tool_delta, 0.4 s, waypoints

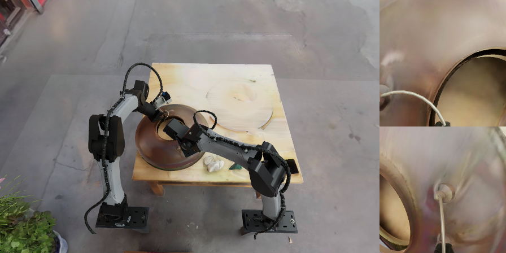R -30 815 414, -9 90 42, 43 42 -80, 3. L -142 851 576, 58 81 11, 51 -26 -82, 3. Camera 935, -2 85 53, 100 2 0

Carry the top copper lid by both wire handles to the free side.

R500500501500499503498 L521488476499513500499
